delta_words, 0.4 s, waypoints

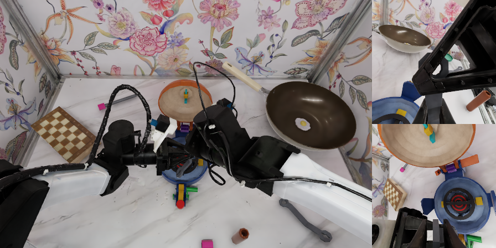R 25 492 301, -40 68 62, 81 57 -11, 22. L 15 533 283, 99 12 10, 13 -35 -93, 16. Camera 696, 1 81 58, 100 -1 0

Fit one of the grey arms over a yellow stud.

R up 2 near 1 tipaway 0 close 22 L right 0 close 16
